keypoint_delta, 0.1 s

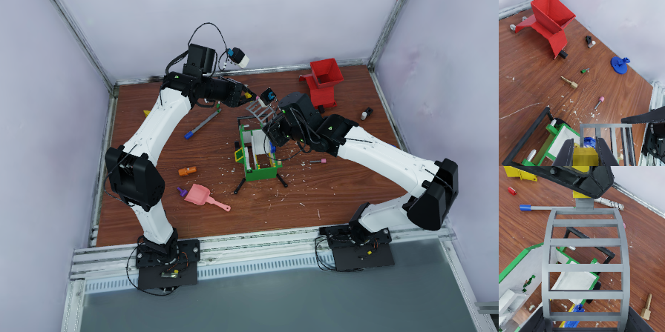R 54 691 500, -43 65 63, 76 -13 64, 53. L -12 647 569, 79 54 28, 55 -43 -72, 15. Camera 936, -2 89 46, 100 2 0

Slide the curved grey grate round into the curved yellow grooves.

R500500500527496523473504477 L500500500491506511508493489
